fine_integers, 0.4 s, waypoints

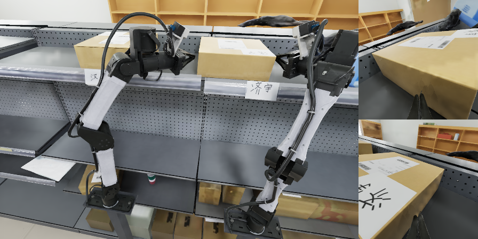R 264 -291 596, 82 57 -6, 57 -81 15, 0. L 256 -1 585, 67 -74 -6, -74 -65 -19, 0. Camera -399 -72 791, 80 14 -59, 17 -99 0
26400,-29058,59579,-19387,-7678,-19081,0,25626,-144,58547,17580,-9928,17951,0

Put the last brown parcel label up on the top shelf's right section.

22702,-26593,59498,-19071,-6330,-17748,0,22318,-3666,58034,16298,-11075,16759,0
